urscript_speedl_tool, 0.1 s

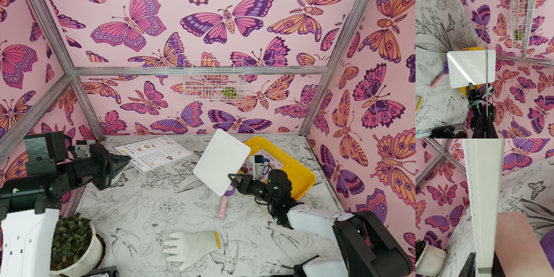R 102 667 462, -77 19 61, 54 71 46, 12. L -212 457 369, 59 43 68, 27 -90 34, 0. Camera 852, 1 71 70, 100 -2 0

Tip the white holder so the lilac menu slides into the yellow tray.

speedl(in_tool([0.013, 0.011, 0.033, -0.16, 0.02, -0.69]), a=5) # right
rq_move(255) # right
speedl(in_tool([0.000, 0.000, 0.000, 0.00, 0.00, 0.00]), a=5) # left
rq_move(255) # left
